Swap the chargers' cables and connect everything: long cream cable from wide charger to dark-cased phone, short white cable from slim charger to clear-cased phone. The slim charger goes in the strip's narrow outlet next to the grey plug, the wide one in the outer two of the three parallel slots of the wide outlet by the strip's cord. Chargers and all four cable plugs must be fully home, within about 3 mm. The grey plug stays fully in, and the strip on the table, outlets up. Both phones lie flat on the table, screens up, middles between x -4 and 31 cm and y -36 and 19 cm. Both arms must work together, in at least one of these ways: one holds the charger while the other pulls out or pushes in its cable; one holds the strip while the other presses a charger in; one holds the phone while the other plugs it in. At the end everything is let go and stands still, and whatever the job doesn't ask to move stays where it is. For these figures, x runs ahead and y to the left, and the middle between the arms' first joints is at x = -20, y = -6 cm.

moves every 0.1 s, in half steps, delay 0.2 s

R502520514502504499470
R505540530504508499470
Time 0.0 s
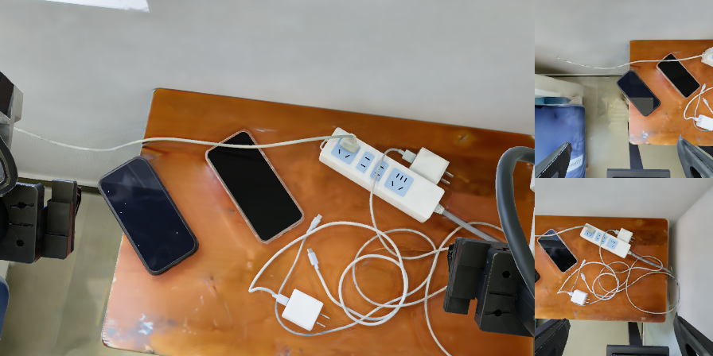C574 R553633272505588547599500488092 L442633287503587549599503487092

R509558541503512497485
R514562544505516496500
R516562545505520496500
R516566545505522496500
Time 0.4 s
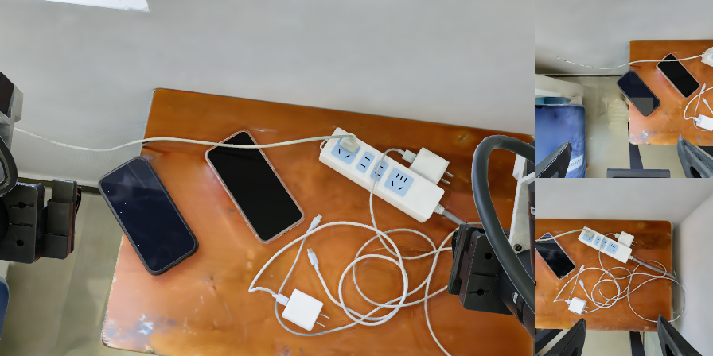C574 R552641277506587548599500487062 L442633287503587549599503487092

R517568547505522496500
R519572548503522495500
R518552532501518496500
R516552533501518496500
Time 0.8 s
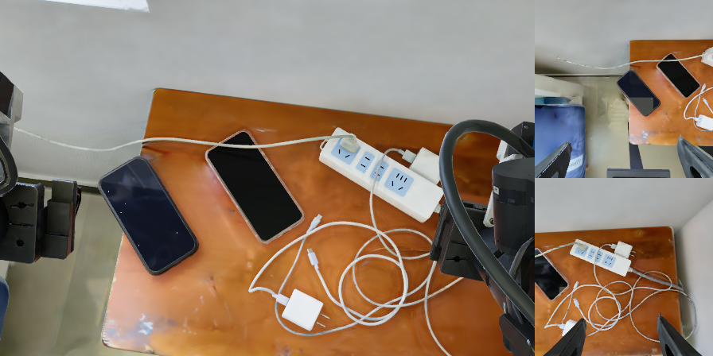C574 R553651286510585551598500479062 L442633287503587549599503487092

R517554541505520496500
R517568549503522497500
R516556531499518496500
R516554533501518496500
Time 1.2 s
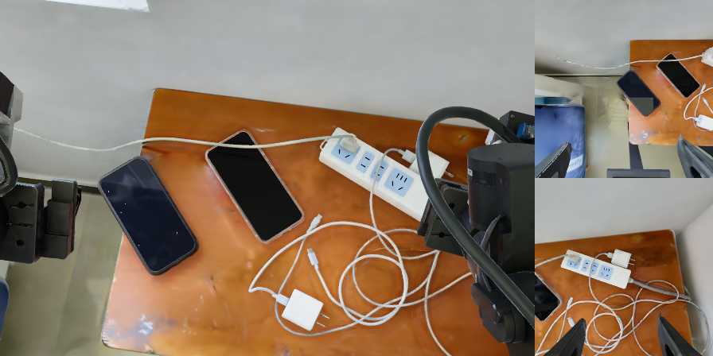C574 R554660293515584553596500473062 L442633287503587549599503487092

R517554541507520496500
R519570548505522494500
R517558528499518496500
R518556530501518496500
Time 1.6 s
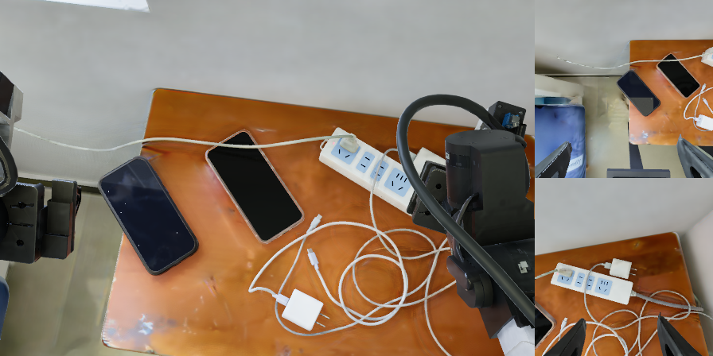C574 R555669300519582554594500467062 L442633287503587549599503487092

R517554541507520496500
R519570547505522494500
R519560528499518496500
R518552526501518496500
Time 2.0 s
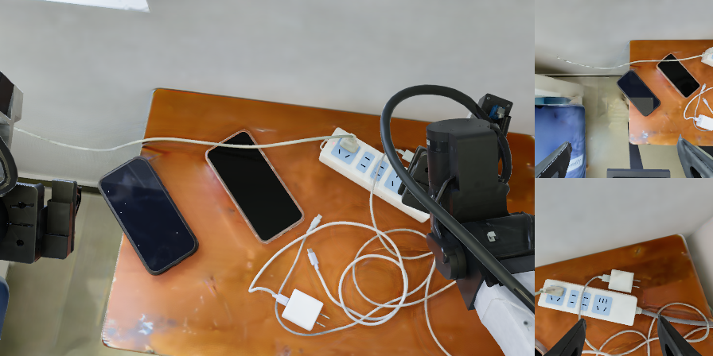C574 R556679307523581554592500461062 L442633287503587549599503487092

R516540531505516496500
R516544531505516496500
R517542526503516495500
R515530521503514497500
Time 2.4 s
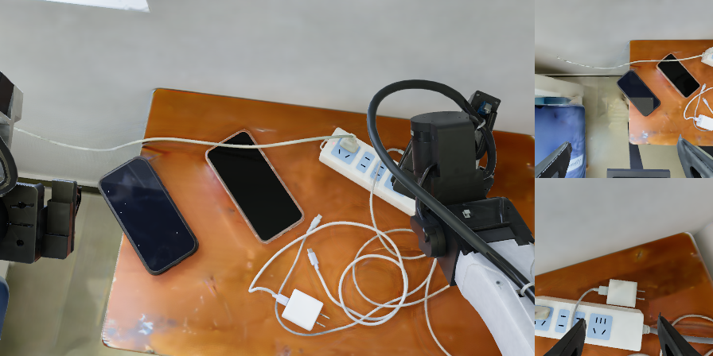C574 R557687312527580553590499456062 L442633287503587549599503487092

R514522519503514497500
R512514519505512496500
R513510521505510496500
R511508522508510498500
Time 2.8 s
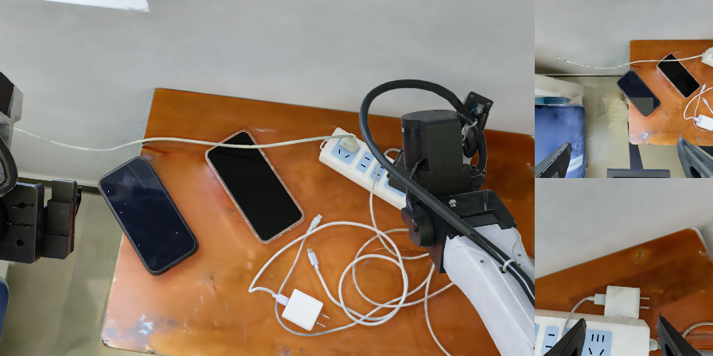C574 R558694314529580552588498452062 L442633287503587549599503487092

R510506524508510498500
R511506522506510498500
R510506520505510496500
R509496522508508498500
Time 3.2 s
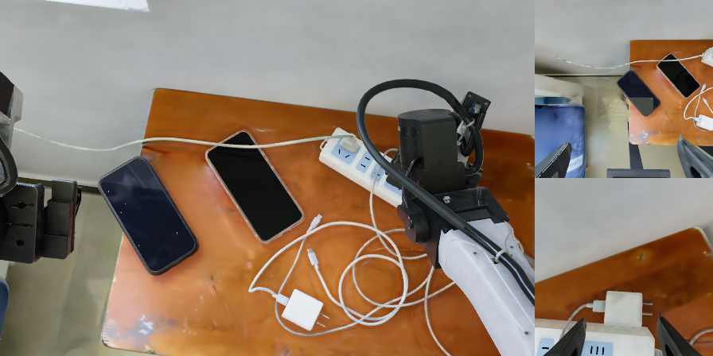C574 R558696315531580551587498451062 L442633287503587549599503487092

R508488520508508498500
R508486519508508498500
R508486519508506498500
R508486519508506498500
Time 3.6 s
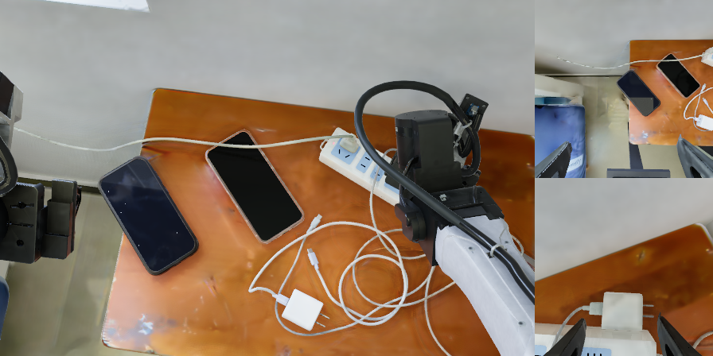C574 R559698316532580551586497450062 L442633287503587549599503487092

R505488515506506498500
R504492511
R504496505
hold
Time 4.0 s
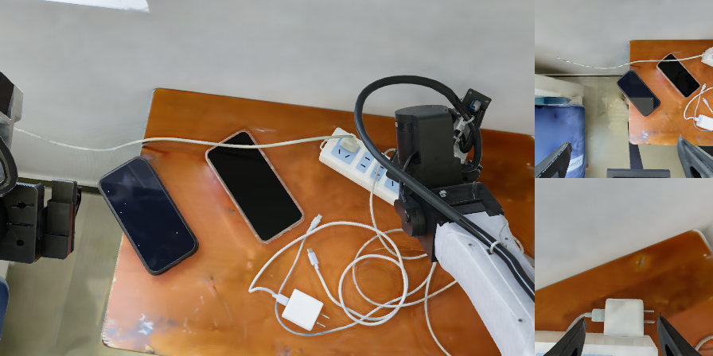C574 R559697318534578552585498448062 L442633287503587549599503487092

hold
hold
R501516497
R501528497500502500500
R503532495
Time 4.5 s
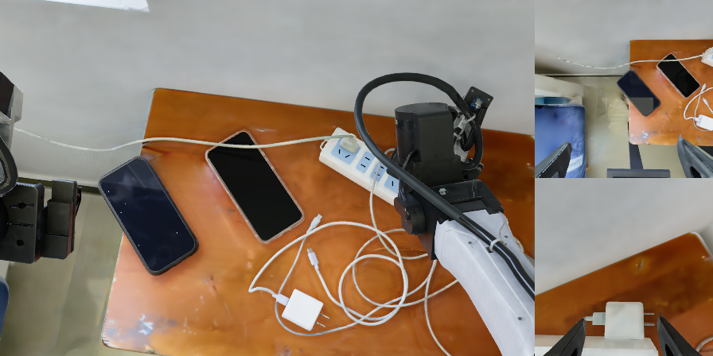C574 R559696318534578552585498447062 L442633287503587549599503487092

R505538488494504500500
R505540484494502500500
R504540484
R505534482
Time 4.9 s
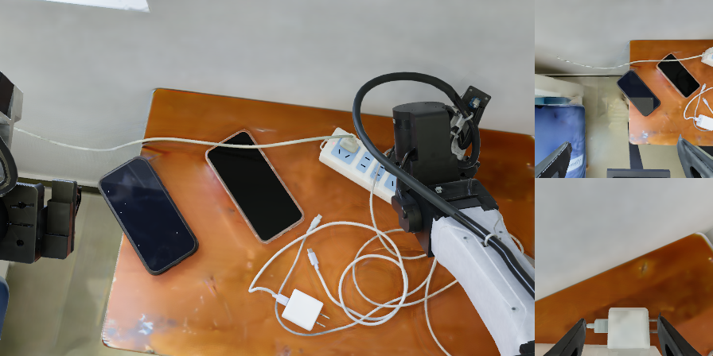C574 R559699320535577553584500446062 L442633287503587549599503487092

R504534480494500500500
R504536480494500500500
R504540480494500500500
R504538478491500499500
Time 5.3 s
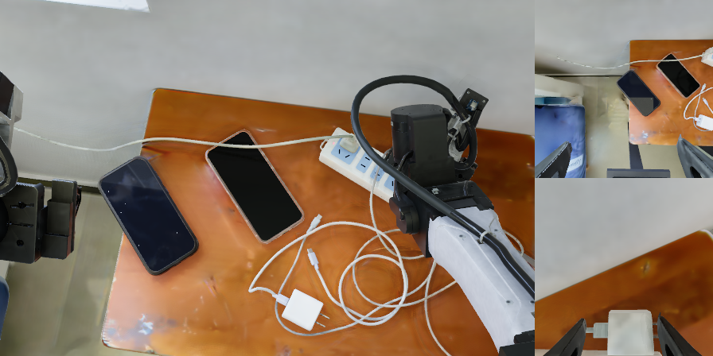C574 R559701320535577554584500446062 L442633287503587549599503487092

R504532478491500499500
R504524480494500500500
R504522480
R504522480494500500500
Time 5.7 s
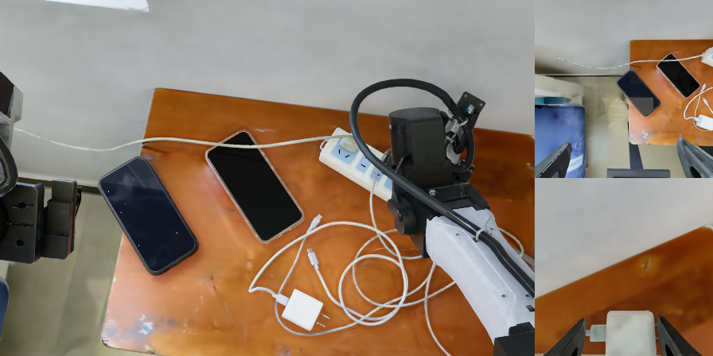C574 R559703320535577554584500446062 L442633287503587549599503487092

R504520480494500500500
R504516484
R501510491
R501504497
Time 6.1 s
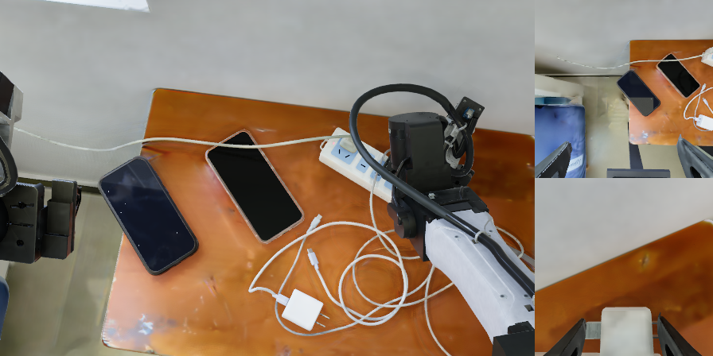C574 R560705318535578552584499446062 L442633287503587549599503487092

hold
hold
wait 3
R498500501500500500460
R498500501500500500460
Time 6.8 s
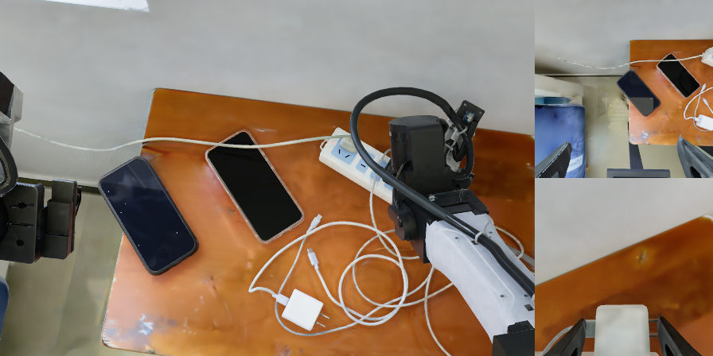C574 R560706318535578552584498445062 L442633287503587549599503487092

R498500501500500500460
R498500501500500500460
R498500501500500500460
hold
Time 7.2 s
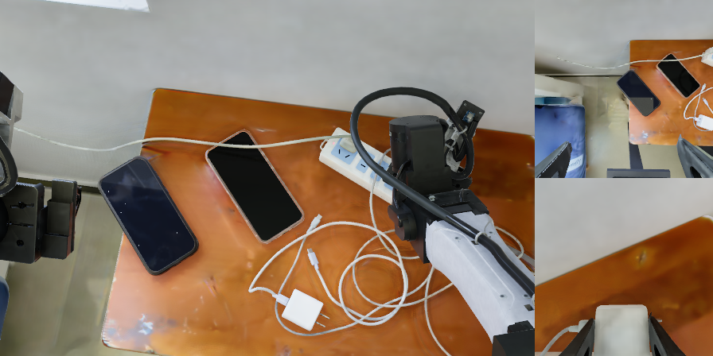C574 R560706318535578552584498445046 L442633287503587549599503487092

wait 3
R501478502
R501456504
R502430508
R502406514
R497398509511488503490
R489396505516478504490
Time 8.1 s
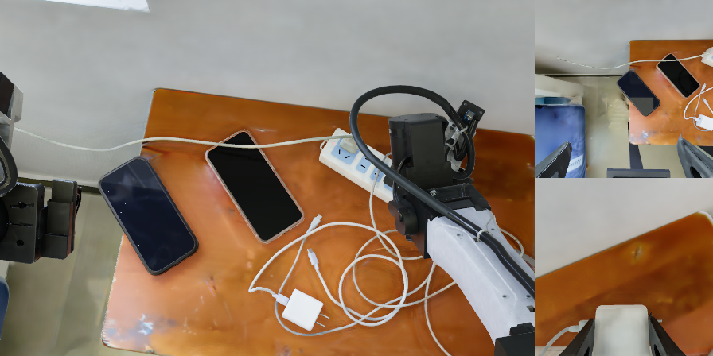C574 R560705316536581546584494445046 L442633287503587549599503487092

R482416489513464502490
R477450467506454500490
R474476458502448499490
R473482460502448499490
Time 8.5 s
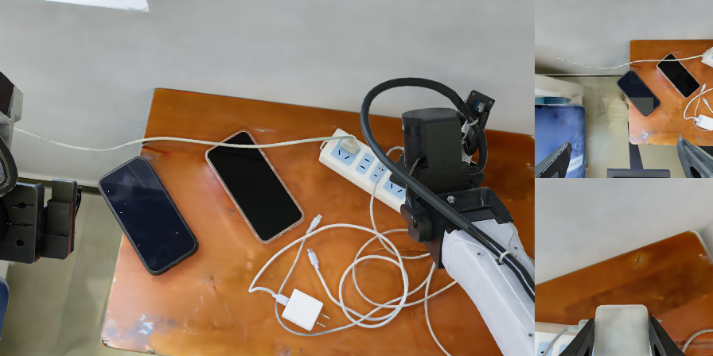C574 R559695315530579553588498453046 L442633287503587549599503487092

R477476474504458499490
R480480483504466501490
R484486488506472500490
R488490489506478500490
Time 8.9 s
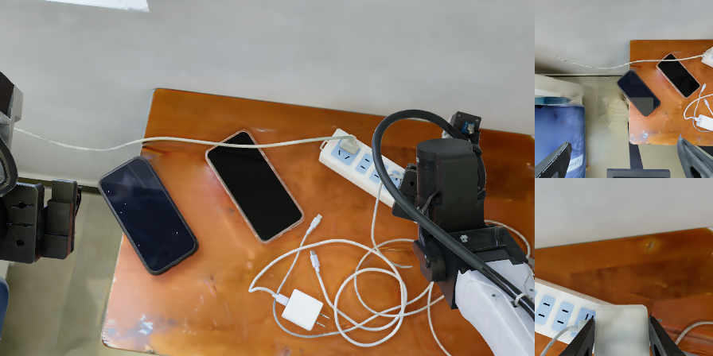C574 R556696308518580557596498473046 L442633287503587549599503487092

R491486492506482500490
R496484499506488500490
R496488499506492500490
R497494499504494501490
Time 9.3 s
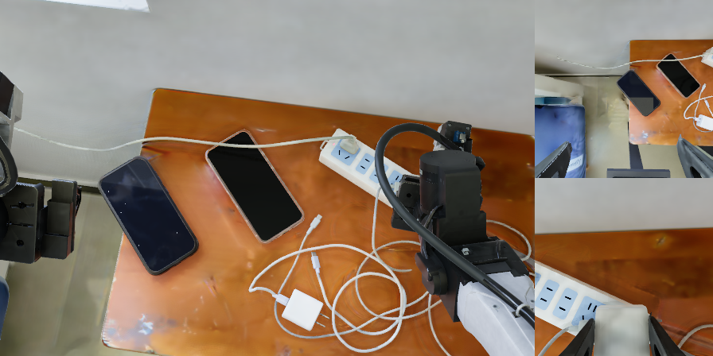C574 R554698306513580558598498481046 L442633287503587549599503487092

R497500499504494501490
R499498496502494499490
R498498494
R498498494
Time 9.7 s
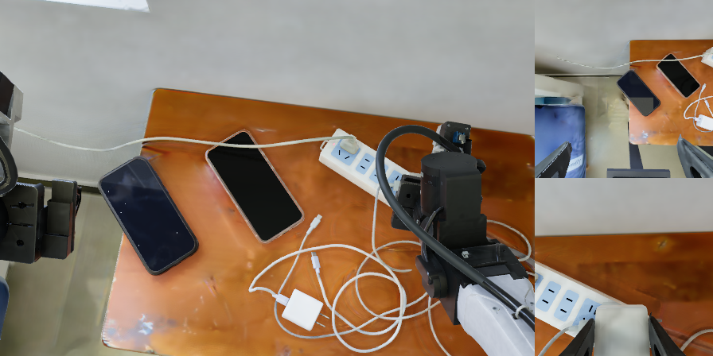C574 R554698307512579560598499482046 L442633287503587549599503487092

R498498494
R498498494
R498498494
R498498494
R498498494
R499498496
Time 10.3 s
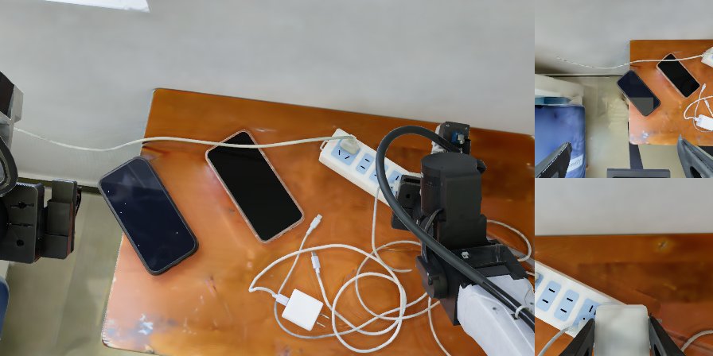C574 R554698307512579561598498483046 L442633287503587549599503487092

hold
hold
hold
R500498500501500502521
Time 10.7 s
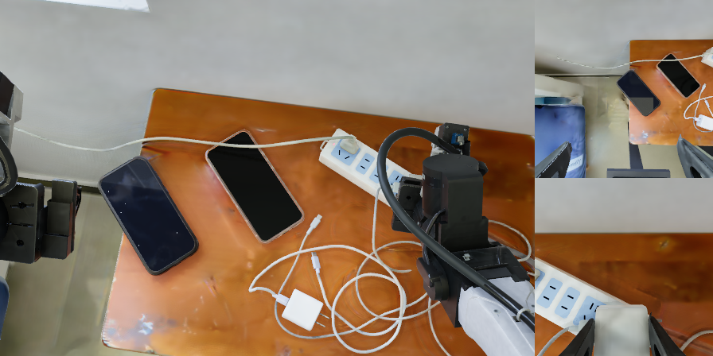C574 R554698307511579561599498484046 L442633287503587549599503487092

R500498500501500502521
R500498500500500500518
R501496502
R501494504
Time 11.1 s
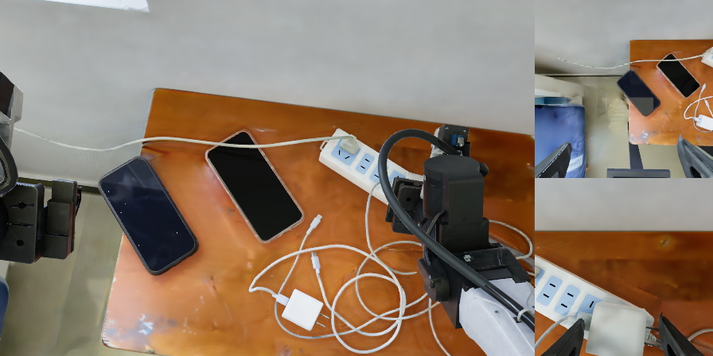C574 R554698306510579560599499485065 L442633287503587549599503487092

R501494504
R501494504
R499494504
R499476504499496498500
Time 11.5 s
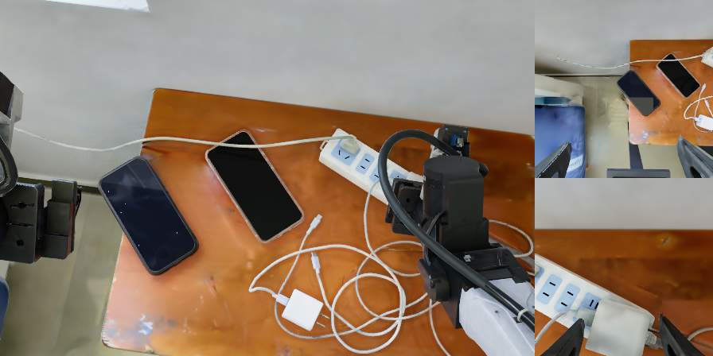C574 R554698306510580560599499485065 L442633287503587549599503487092

R499460504496492495500
R500454513493478492500
R498454526495468489500
R497468524490460486500
R496480520486456483500
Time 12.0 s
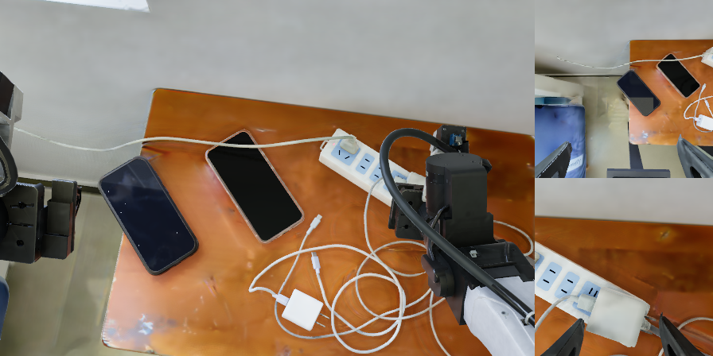C574 R554696304510584554599495490065 L442633287503587549599503487092

R493488519485454484500
R495500518480454483500
R495506516478452484500
R495506518480452483500
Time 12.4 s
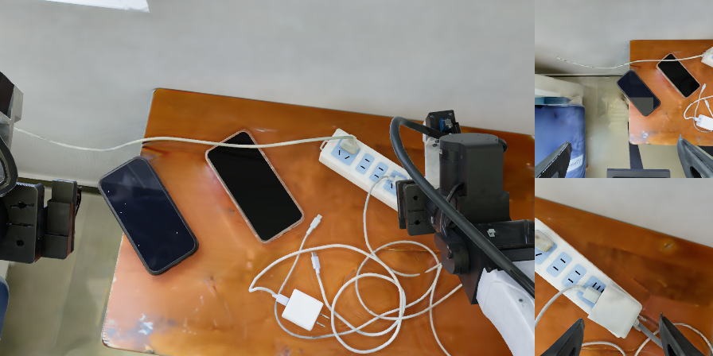C574 R554692304506588548599487511065 L442633287503587549599503487092

R495504518480452483500
R496504516480452483500
R497506518478454484500
R499508517478454484500
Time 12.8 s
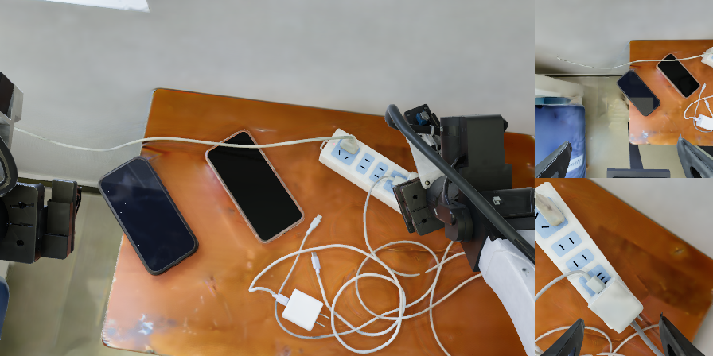C574 R554692304504593536592482535065 L442633287503587549599503487092

R497508518480454483500
R498508515480452483500
R498508515480452481500
R499510517478452482500
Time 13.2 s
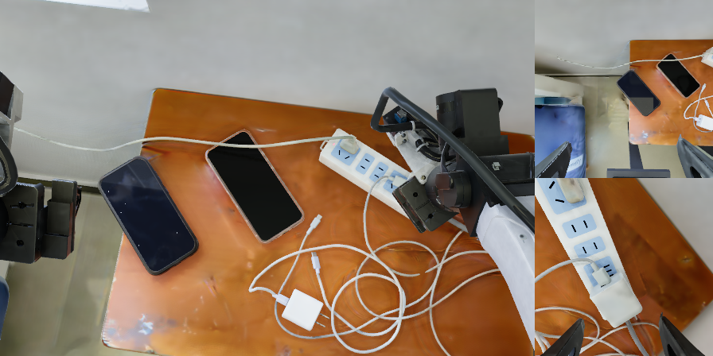C574 R554692303505597525580481557065 L442633287503587549599503487092

R501510516478454482500
R498512515479454479500
R496512516479452479500
R496512514479452479500
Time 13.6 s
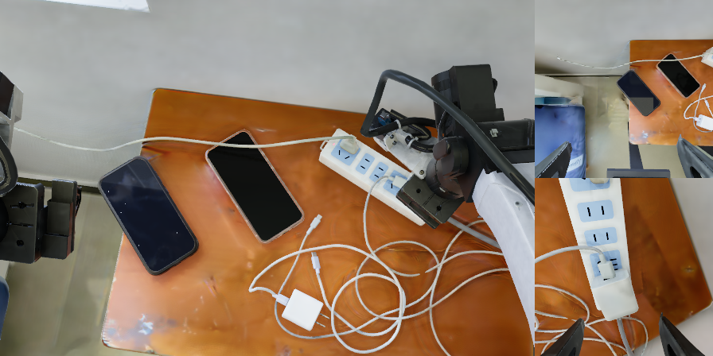C574 R554692304508599514564485575065 L442633287503587549599503487092

R498512513477452480500
R500514513477452480500
R500514515479452479500
R500516513479454479500
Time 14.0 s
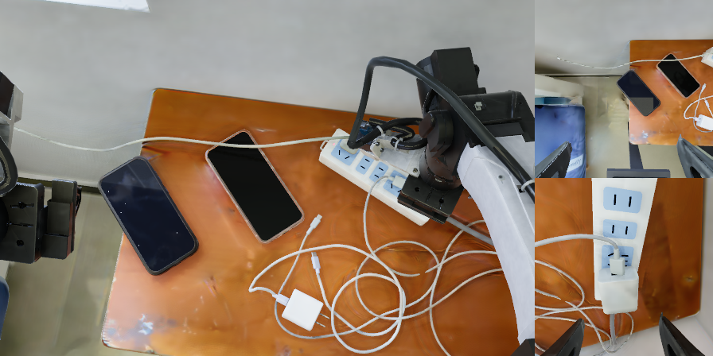C574 R554691304514599504545490589065 L442633287503587548599503487092

R499514511480458481500
R500514513482464483500
R500514513488474487500
R499516511493484492500
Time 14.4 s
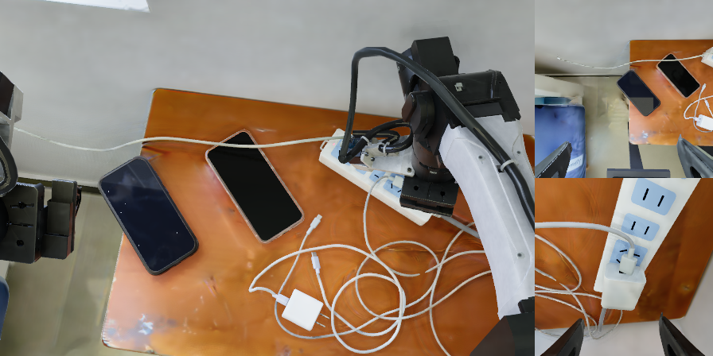C574 R554691304522598497525498597065 L442633287503587548599503487092

R499516509496490495500
R496516508496494495500
R496516508496494495500
R496516508496496495500
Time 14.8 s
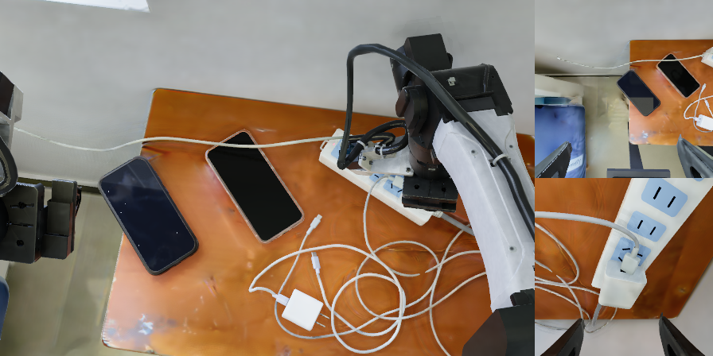C574 R555691304525597496518499598065 L442633287503587548599503487092

R495514506
R499508503
hold
hold
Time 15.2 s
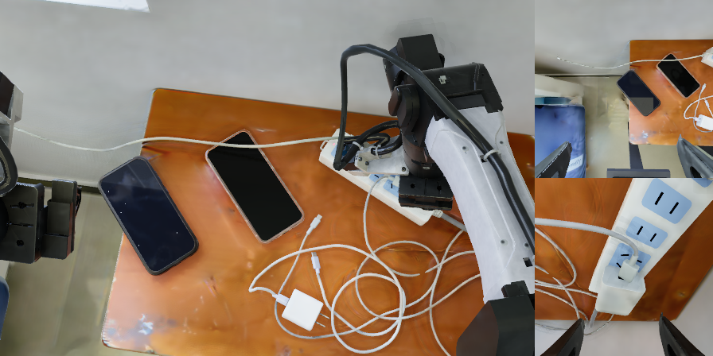C574 R554693305527596495516501599065 L442633287503587548599503487092

hold
hold
hold
R497506499501514502500
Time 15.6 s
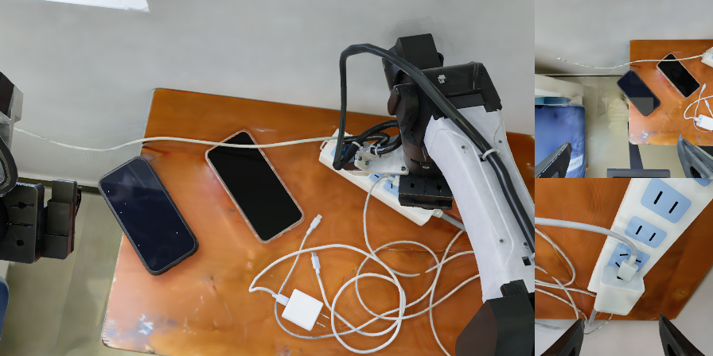C574 R554693305527596495516500599065 L442633287503587548599503487092

R497512497501526502500
R494516495501540502500
R494518494501548502500
R492522496503544501500
R493526498503536503500
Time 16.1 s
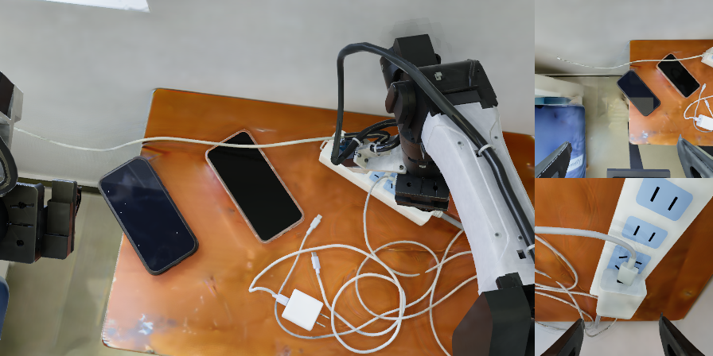C574 R554695305528596491525501597065 L442633287503587548599503487092

R493524498503530503500
R493518498504522505500
R495518497504514505500
R495522497501510504500
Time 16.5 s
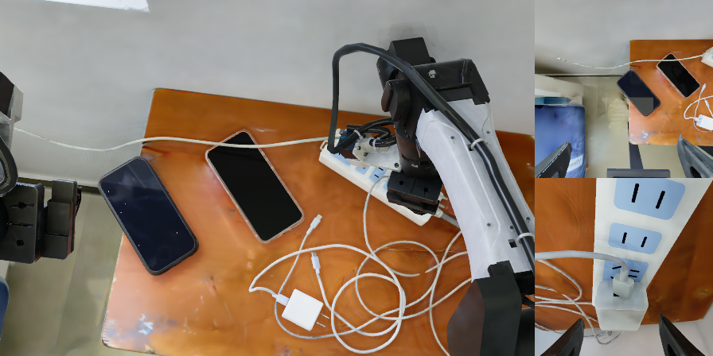C574 R554698304528595488539501592065 L442633287503587548599503487092

R498526492499508504500
R497530490497508505500
R498528488495506504500
R498522488495506504500
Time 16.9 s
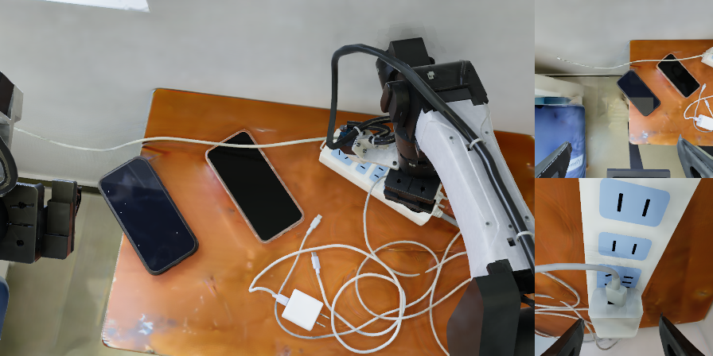C574 R554699305527596489542499591065 L442633287503587548599503487092

R498518488497506503500
R499516490497506505500
R499516490497506505500
R497514490497506505500
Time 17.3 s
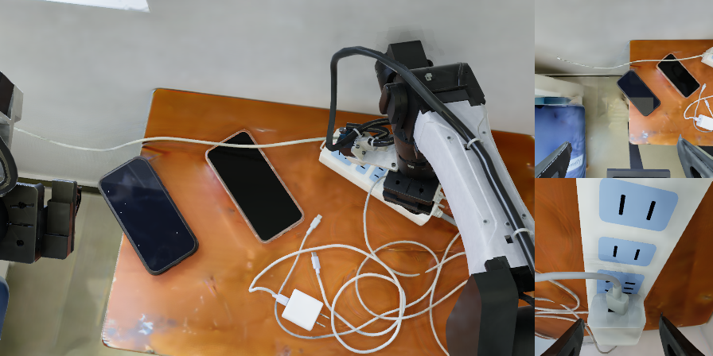C574 R554700305527596488542499591065 L442633287503587548599503487092

R498510492
R499504496
hold
hold
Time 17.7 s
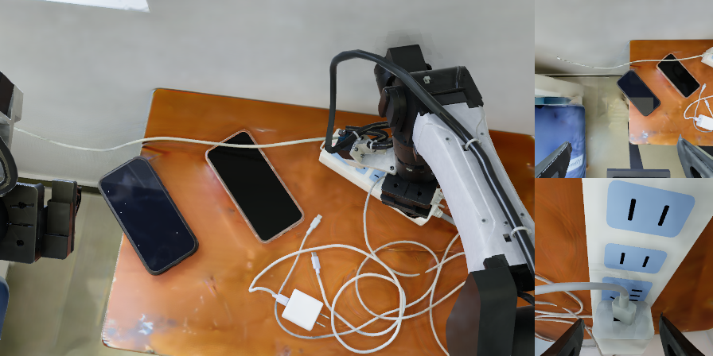C574 R553702304525596487544501590065 L442633287503587548599503487092

hold
hold
hold
R502500499502500499460 L500500500500500500460
R502500499502500499460 L500500500500500500460
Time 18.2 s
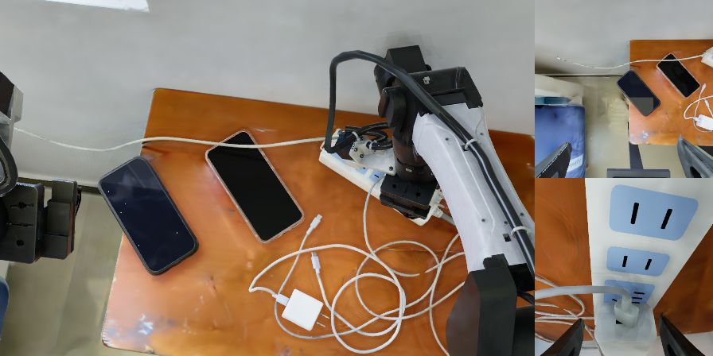C574 R553702303524596486544502590065 L442633287503587548599503487092

R502496499499500498460 L500500500500500500460
R502496499499500498460 L500500500500500500476
R503496501502500499460 L500500500500500500487
R501496502502500499460
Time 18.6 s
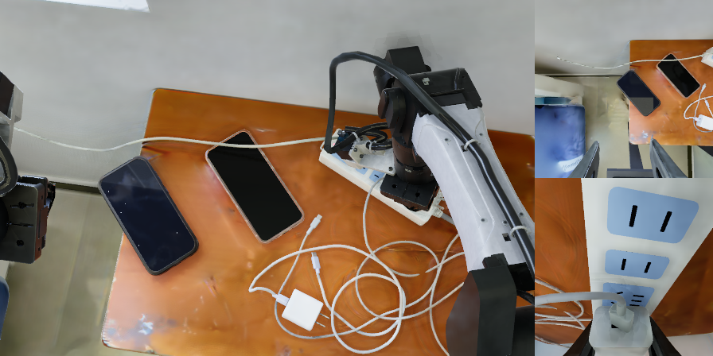C574 R552703304524596487544501590041 L442633287503587548599503487037

R502496499
R502496499
R502496499
R500496500
R500496500
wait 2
R498476501504500507490
R498454501509500516490
R492446509519502528490
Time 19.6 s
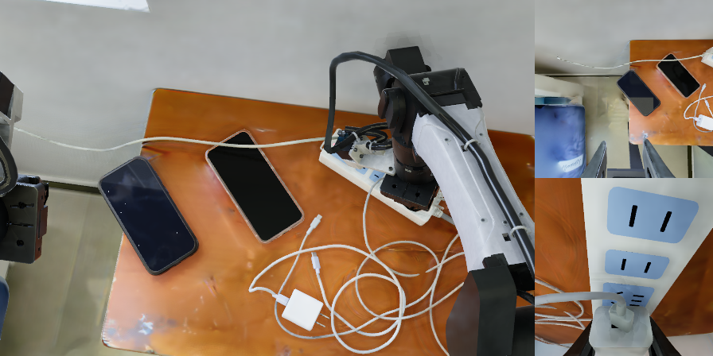C574 R553703304524596487544501590041 L442633287503587548599503487030

R484442515526500538490
R474454517528500544490 L521512508505508496500
R468468512527498546490 L542524514508516493500
R466478511522496545490 L565534515511526488500
